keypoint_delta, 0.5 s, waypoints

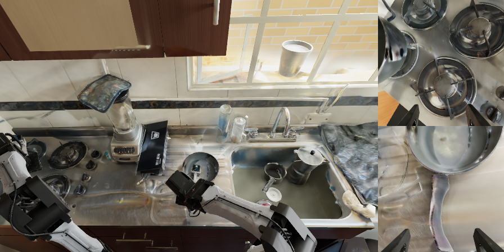R -8 756 349, -2 88 47, 99 9 -13, 75. L -665 659 432, -43 82 38, 84 21 49, 56. Camera 1043, -2 71 70, 100 3 0

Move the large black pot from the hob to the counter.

R502496500501495511509496505 L373508481473480516487479512
